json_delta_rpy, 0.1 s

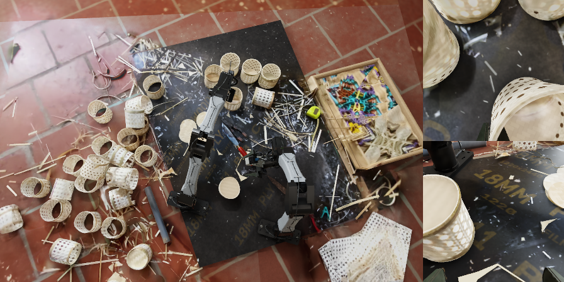R 242 12 101, -36 81 -47, 92 40 -2, 83. L 590 211 83, 47 -2 -88, -4 -100 0, 7. Camera -30 97 1423, 25 8 -96, 29 -96 0

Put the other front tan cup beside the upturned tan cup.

{"right": {"grip": 0.88}, "left": {"position": {"x": -8.5, "y": -0.8, "z": 8.1}, "rotation": {"roll": 0.1, "pitch": 0.4, "yaw": 0.3}, "grip": 0.00}}
